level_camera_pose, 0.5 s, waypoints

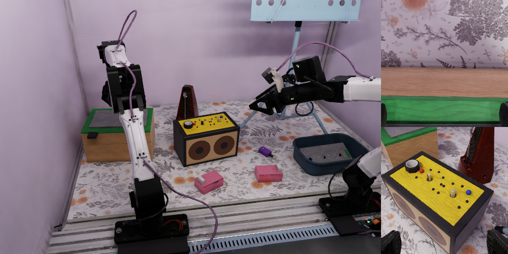R 219 439 880, -79 43 44, 49 0 87, 60. L -266 530 1049, -2 96 28, 100 0 7, 80. Camera 688, 0 52 85, 100 -1 0
R555610470421543544549500587060 L434633512498596528600500507080

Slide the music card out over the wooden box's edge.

L434638512499597524600499507080
